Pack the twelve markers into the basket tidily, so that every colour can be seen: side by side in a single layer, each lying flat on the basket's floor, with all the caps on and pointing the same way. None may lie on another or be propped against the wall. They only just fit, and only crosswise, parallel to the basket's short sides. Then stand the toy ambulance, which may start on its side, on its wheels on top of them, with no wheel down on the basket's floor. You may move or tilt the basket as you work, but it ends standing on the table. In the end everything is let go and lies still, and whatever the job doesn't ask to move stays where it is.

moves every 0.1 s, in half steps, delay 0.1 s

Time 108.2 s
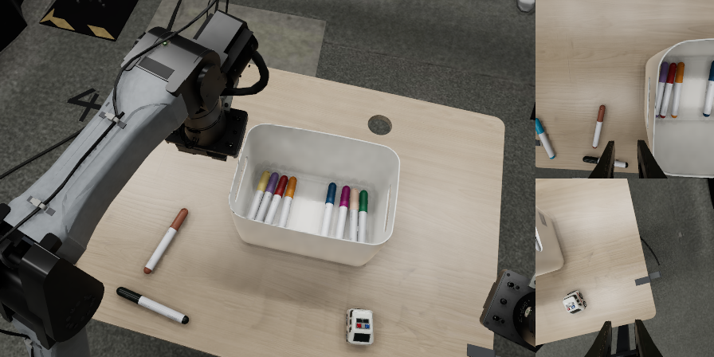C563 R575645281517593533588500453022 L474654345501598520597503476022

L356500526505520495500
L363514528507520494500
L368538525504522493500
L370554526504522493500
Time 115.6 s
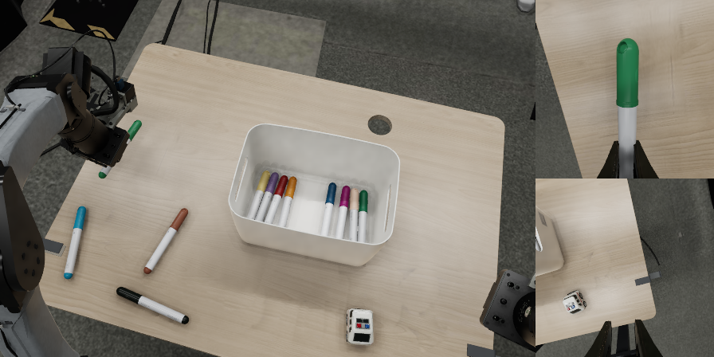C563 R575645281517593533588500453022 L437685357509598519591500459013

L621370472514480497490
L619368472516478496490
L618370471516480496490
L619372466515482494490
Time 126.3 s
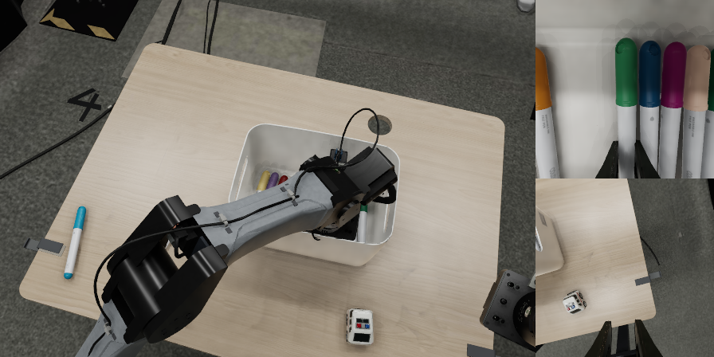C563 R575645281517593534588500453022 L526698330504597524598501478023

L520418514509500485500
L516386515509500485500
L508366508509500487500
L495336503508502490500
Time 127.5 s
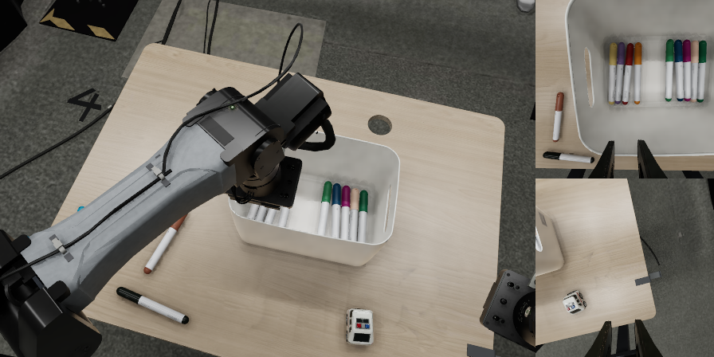C563 R575645281517593534588500453022 L493655326506597523597500475022

L339470468500514502500
L339494464499510502500
L343512465499508502500
L347536464500502502500
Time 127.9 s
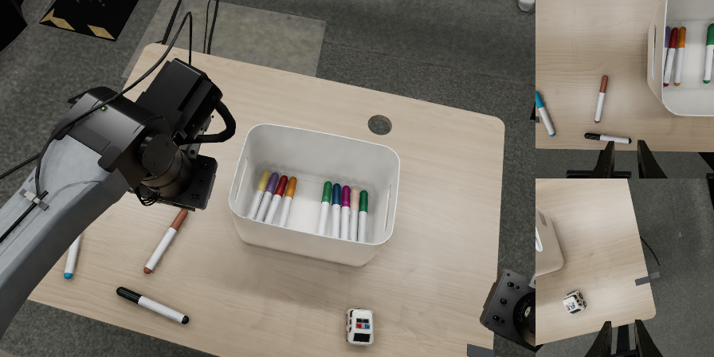C563 R575645281517593534588500453022 L465651322505597523597501477022

L354550468502500501500
L360566467500496502500
L366574467500494502500
L371580468500492502500
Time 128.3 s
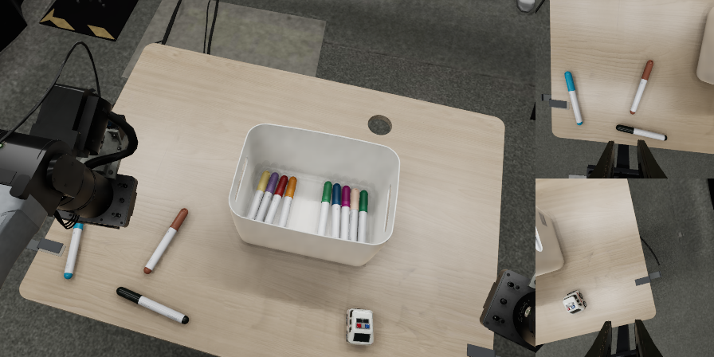C563 R575645281517593534588500453022 L440661319502597525599501488022

L375580469502490501500
L392582471498492500500
L410584471496494499500
L441580478
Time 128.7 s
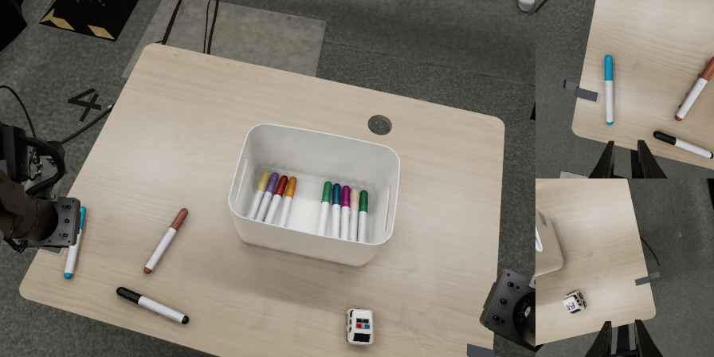C563 R575645281517593534588500453022 L419673317497597526600502501022

L460580481495504497500
L486566485495508497500
L499554486495508497500
L507534488497508497500
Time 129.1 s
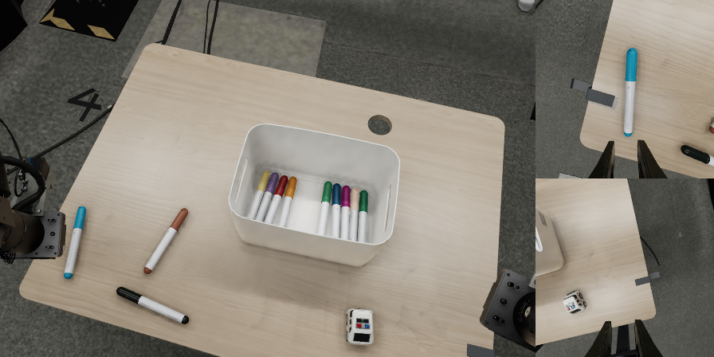C563 R575645281517593534588500453022 L413682316497597525600503501022

L509524487497506497500
L510518489497506497500
L508518490497506497500
L507518488497504497500
L505516488
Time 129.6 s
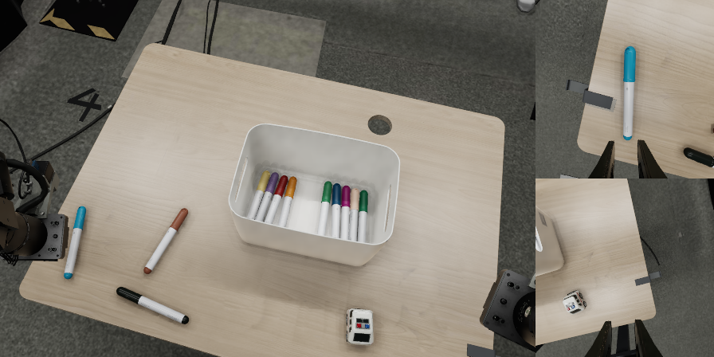C563 R575645281517593534588500453022 L414683316498597525600502500022

L505516488
L505516488
L508516490
L508516490
L505516488
L505516488
L505516488
L507516488
L507516488
L505516488
L505516488
L505516488
L508516490
L508516490
L506512490
L504510493
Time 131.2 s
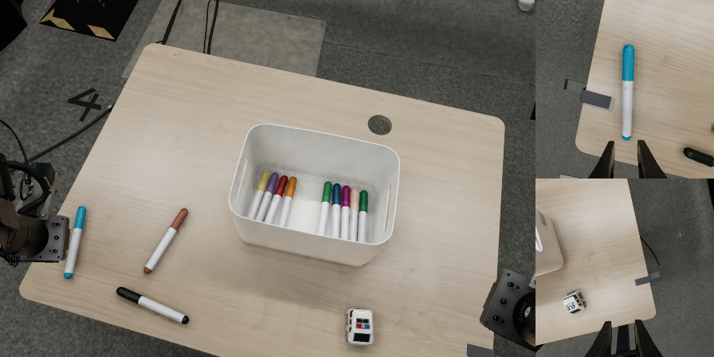C563 R575645281517593534588500453022 L414684316499597524600502499022

L504510493
L504510493
L504510493
L504510493
L502506493
L501502496
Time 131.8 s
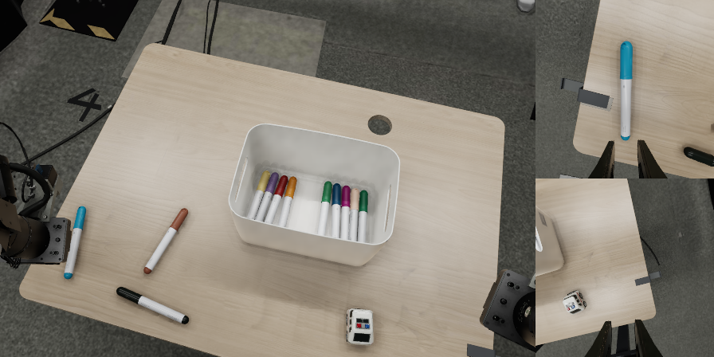C563 R575645281517593534588500453022 L415685315500597524600501498022

hold
hold
hold
L499528504502500500518
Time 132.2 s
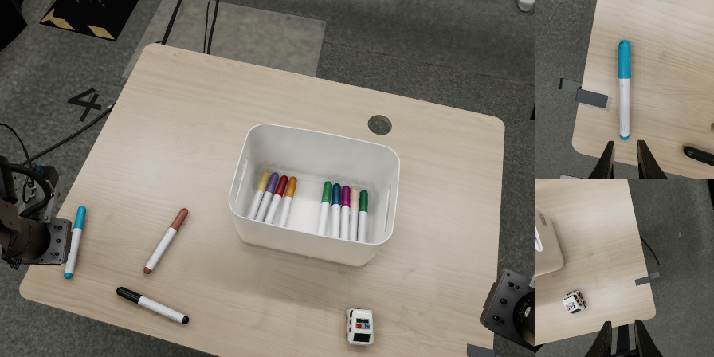C563 R575645281517593534588500453022 L415685315500597524600501498022

L499554511502500500518
L502568508498502499509
L503570503493502498500
L504554501
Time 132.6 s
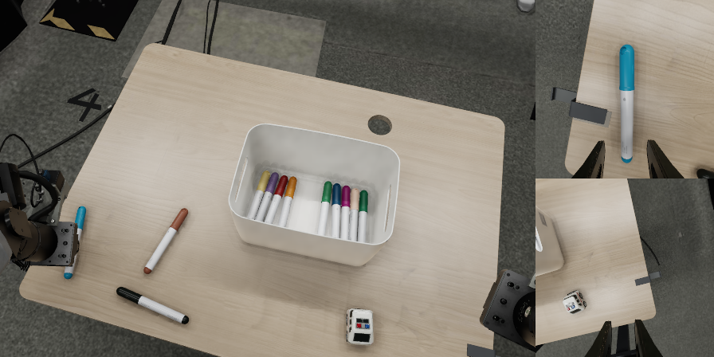C563 R575645281517593534588500453022 L414695317499597526600501498039

L504544501
L504532499
L502526500
L502516500
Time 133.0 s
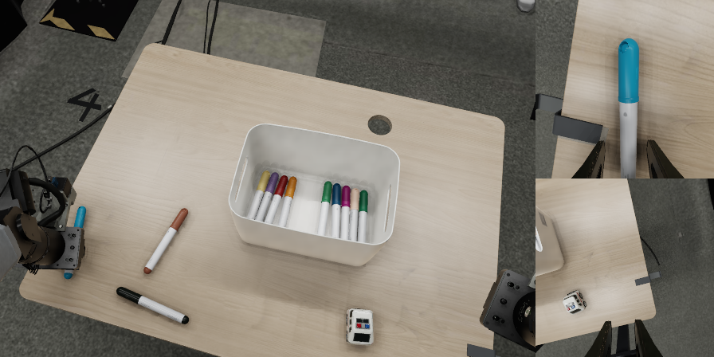C563 R575645281517593534588500453022 L414700318500597525600501498039

L504510499
L502506500
L502506500
L502506500
L502506500
L502506500
L504506499
L504506499498500500461
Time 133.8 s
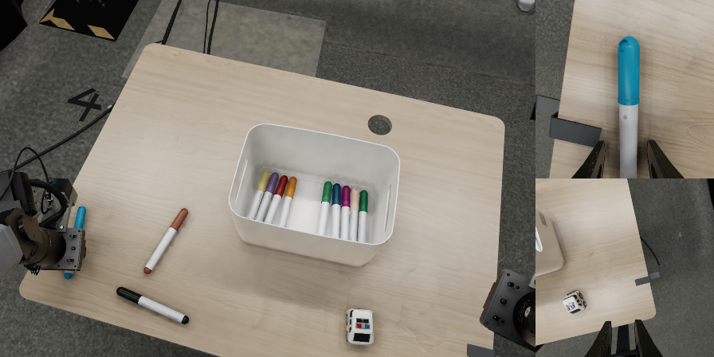C563 R575645281517593534588500453022 L414701318500597525600501498039

L502506500498500500461
L501506498498498500485
L501506498498498500488
L501506498496498501488
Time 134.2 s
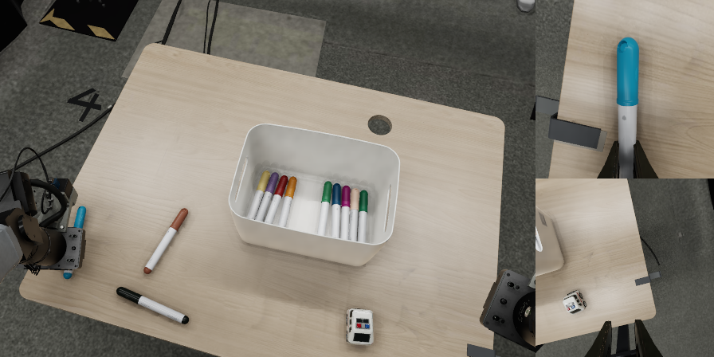C563 R575645281517593534588500453022 L414701318500597525600501497013

L501506498498498500488
L501506498
L501506498
L497472513505498503490
L492438527512500505490
L518412531511504503490
L538392538514508505490
L579390536513514503490
L607394531511514501490
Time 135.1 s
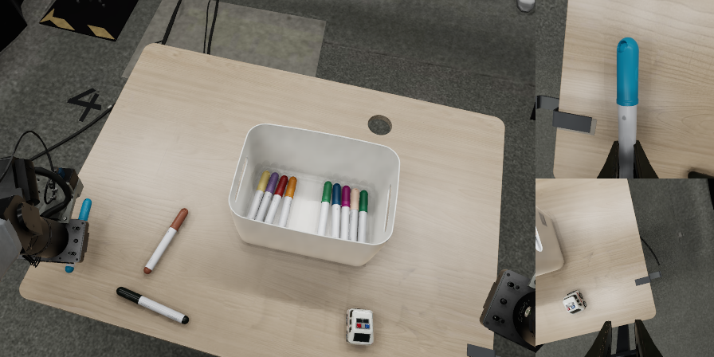C563 R575645281517593534588500453022 L422690319503597524599500489013

L623398529508512500490
L625402529506508500490
L625400529506504500490
L624402527506502500490
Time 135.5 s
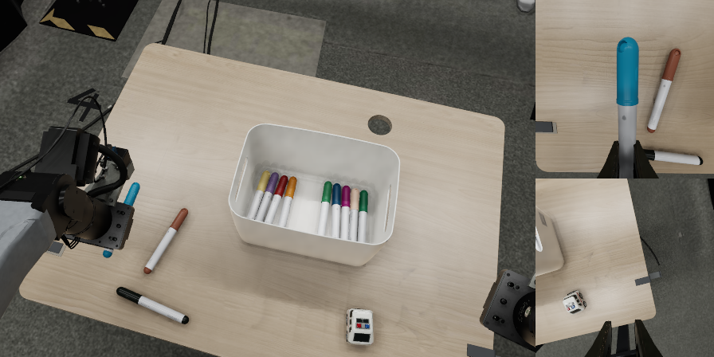C563 R575645281517593534588500453022 L446676321508597522596499473013

L624406527506500500490
L624408525506500500490
L628410526508498498490
L630412525508496498490
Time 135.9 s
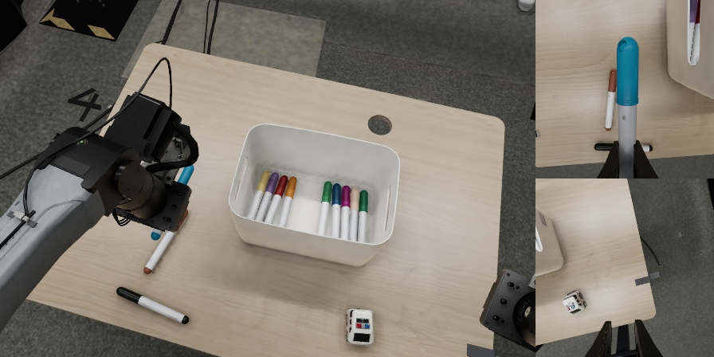C563 R575645281517593534588500453022 L469662323510597521593499464013

L632420525508490498490
L636428524508486498490
L636446524507480496490
L636458526509478496490
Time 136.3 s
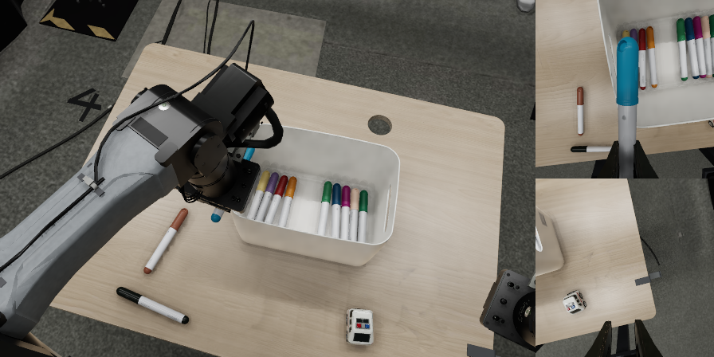C563 R575645281517593534588500453022 L493652324511597521593498463013

L621474523507478496490
L611486522508478498490
L585498520508478498490
L571506519510476498490
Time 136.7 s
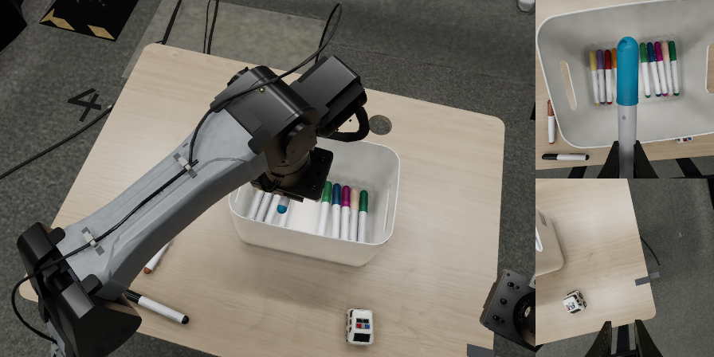C563 R575645281517593534588500453022 L514651326510597522595497468013

L543508516508480498490
L528506514508482498490
L505510513505486503490
L493514514503488505490
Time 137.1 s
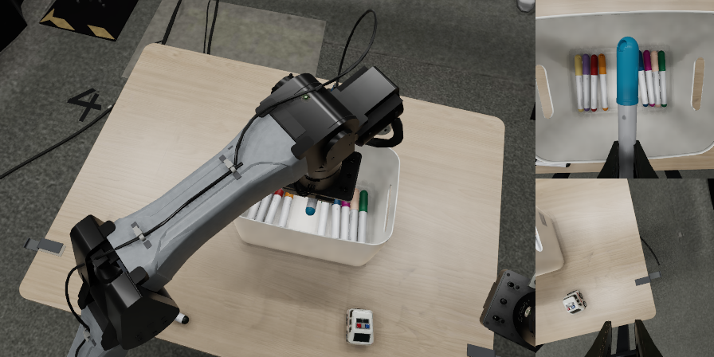C563 R575645281517593534588500453022 L519655327508597523597498474013

L491510513503490505490
L492508510503492505490
L494506510503494505490
L494506510503494505490
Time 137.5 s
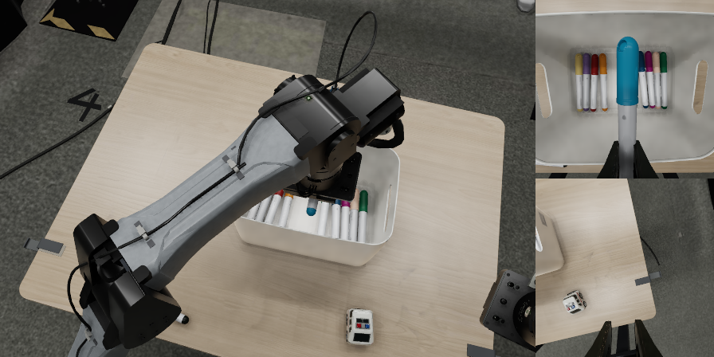C563 R575645281517593534588500453022 L519655327508597523597498476013

L494506510503496505490
L494506510503496505490
L494506508503496505490
L494506508503496505490
L494506508503496505490
L494506508503496505490
L494506508503496505490
L496506507503496503490
L497506505
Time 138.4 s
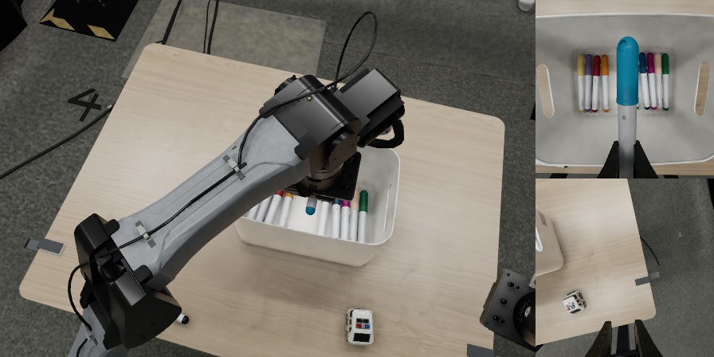C563 R575645281517593534588500453022 L518655328506597524597500477013

L499504502
hold
hold
hold
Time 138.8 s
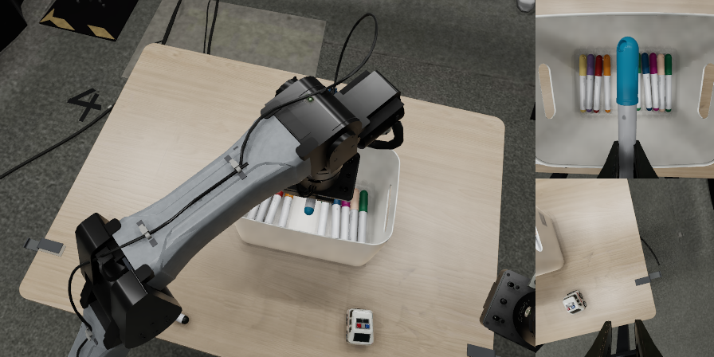C563 R575645281517593534588500453022 L518656328505597524597500478013

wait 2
L503528503
L504554507
L499582504
L499586502
L496584501
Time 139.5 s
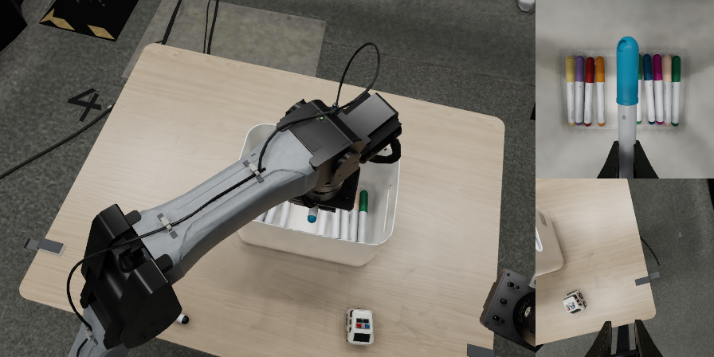C563 R575645281517593534588500453022 L521674330504597523597502478013

L497576503
L497562503
L496558501
L494548501
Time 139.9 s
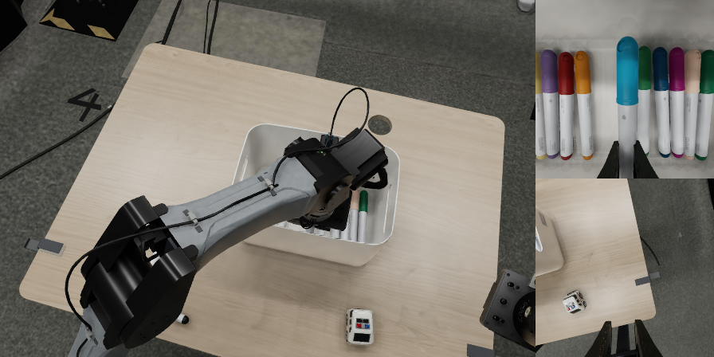C563 R575645281517593534588500453022 L521691330505597524598501478013

L494542501
L496530501
L496526501
L496518501
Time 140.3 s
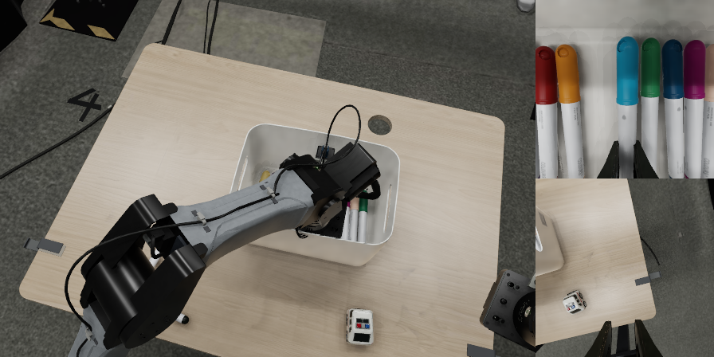C563 R575645281517593534588500453022 L521697330506597525598500478013

L496512501
L497504503
L497502503
L497502503
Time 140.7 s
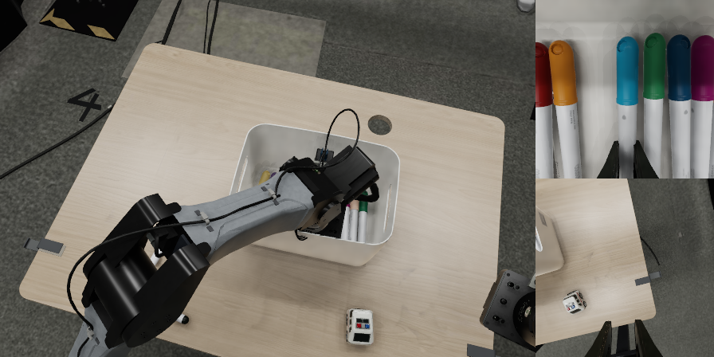C563 R575645281517593534588500453022 L520698330506597525598500478013

L497502503
L497502503
hold
hold
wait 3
